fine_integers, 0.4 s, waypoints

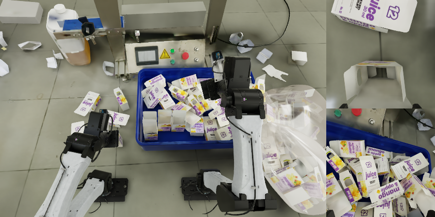R 314 -243 364, 74 -13 -66, 11 -94 31, 94. L 185 198 146, 42 1 -91, 1 -100 -1, 64. Camera -87 -17 875, 49 -3 -87, -2 -100 2
31356,-24300,36359,26332,3301,11523,9392,18522,19753,14568,-30569,-50,-6733,6377

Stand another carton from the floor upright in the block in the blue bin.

31356,-24300,36359,26333,3301,11521,9442,18868,19382,15473,-30920,5848,-7005,6194
